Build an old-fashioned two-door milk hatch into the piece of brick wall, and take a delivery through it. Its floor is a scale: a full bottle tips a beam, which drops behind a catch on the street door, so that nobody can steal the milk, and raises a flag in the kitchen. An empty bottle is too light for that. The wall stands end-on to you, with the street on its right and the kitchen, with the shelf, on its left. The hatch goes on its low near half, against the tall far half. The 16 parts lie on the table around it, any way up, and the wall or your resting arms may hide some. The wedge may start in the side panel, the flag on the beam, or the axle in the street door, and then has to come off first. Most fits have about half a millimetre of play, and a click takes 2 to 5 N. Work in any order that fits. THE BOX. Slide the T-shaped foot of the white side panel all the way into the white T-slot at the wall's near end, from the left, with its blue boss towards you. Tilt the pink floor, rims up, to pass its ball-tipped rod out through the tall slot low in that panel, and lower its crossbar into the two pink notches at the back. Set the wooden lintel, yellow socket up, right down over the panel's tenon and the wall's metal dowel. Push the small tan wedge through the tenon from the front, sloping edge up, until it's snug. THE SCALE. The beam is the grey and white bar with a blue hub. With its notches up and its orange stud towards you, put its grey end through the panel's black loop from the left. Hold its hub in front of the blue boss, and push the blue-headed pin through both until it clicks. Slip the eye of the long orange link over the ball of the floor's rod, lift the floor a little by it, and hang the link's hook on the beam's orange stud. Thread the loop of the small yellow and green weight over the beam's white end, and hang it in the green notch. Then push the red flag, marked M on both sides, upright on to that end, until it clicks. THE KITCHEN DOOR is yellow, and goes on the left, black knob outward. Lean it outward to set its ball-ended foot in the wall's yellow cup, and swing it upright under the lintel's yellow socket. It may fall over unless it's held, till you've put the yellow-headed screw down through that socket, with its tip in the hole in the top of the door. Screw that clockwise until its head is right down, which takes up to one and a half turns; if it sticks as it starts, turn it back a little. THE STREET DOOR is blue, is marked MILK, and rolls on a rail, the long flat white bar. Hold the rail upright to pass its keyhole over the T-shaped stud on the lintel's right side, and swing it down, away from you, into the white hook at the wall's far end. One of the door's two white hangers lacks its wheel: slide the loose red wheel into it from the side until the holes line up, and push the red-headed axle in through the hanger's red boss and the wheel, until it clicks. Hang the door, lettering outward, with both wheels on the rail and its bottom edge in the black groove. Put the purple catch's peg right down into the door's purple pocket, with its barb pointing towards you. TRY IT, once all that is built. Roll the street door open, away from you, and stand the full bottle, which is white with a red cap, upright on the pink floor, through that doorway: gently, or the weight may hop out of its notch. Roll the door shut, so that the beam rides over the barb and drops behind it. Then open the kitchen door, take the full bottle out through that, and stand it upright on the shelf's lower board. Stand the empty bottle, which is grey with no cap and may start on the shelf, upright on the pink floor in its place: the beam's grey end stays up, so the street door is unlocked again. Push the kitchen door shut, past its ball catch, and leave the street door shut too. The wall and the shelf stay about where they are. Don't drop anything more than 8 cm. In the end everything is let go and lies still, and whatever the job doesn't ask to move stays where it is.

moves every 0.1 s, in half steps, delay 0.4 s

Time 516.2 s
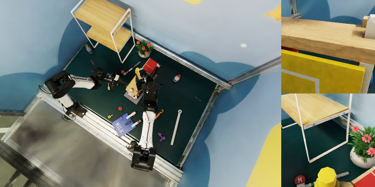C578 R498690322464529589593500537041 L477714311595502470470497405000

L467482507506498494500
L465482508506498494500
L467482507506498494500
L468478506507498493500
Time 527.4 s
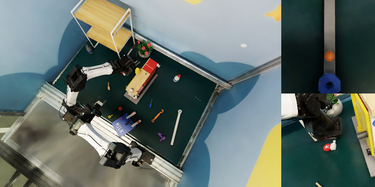C578 R440698284547530583574537444038 L481750355537588531566499425010

R506492494 L458436427479474492491
R507492493 L460434419479472490491
R507490493 L462434418480472487491
R504488495 L458440415478470488491
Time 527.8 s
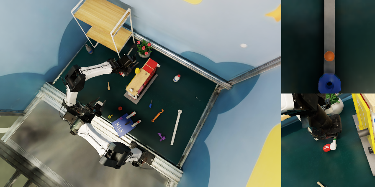C578 R440699284547530583573539445038 L478748353532590528570497429010

R502488496 L469450437484478489491
R501494497 L470450438485478491491
L466452432482476490491
L455452417479474492491
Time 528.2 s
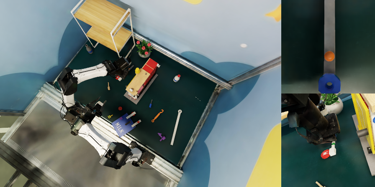C578 R440699284547530583574538445038 L470743342529593522579489440010

L464454433483480492491
L465452434482478490491
L462454429480474491491
L452456417476472492491
